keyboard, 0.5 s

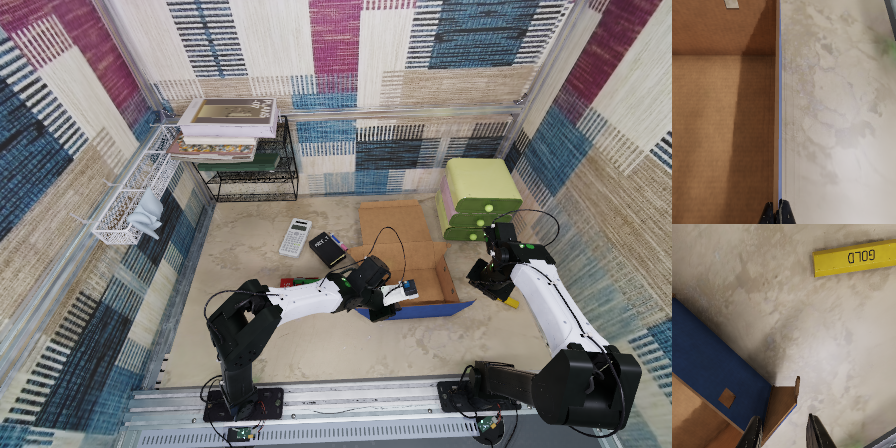R 384 742 360, 10 98 19, 75 5 -66, 28. L 152 791 326, 71 71 3, 6 -1 -100, 2. Camera 883, -2 78 63, 100 3 0

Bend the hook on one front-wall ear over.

R> d1 f1 s2 e2 L> x2
